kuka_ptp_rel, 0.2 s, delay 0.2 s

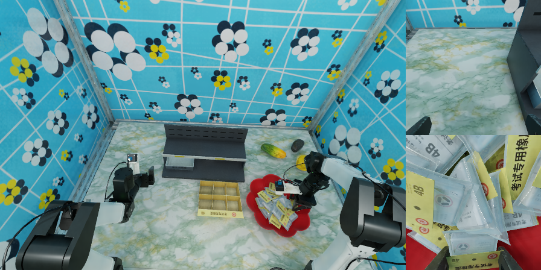R joints -12 106 70 -65 -9 -93, 281 -336 39, -16 20 -97, 97 -14 -19, 46. L joints -1 89 22 43 -2 -2, 388 304 82, 92 2 -40, 2 -100 1, 93. Camera -51 45 797, 67 0 -74, 3 -100 3

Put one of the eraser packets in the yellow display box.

R: PTP_REL {A1 1.10, A2 -2.21, A3 3.71, A4 -4.94, A5 0.63, A6 0.86}
R: GRIP(42.6)
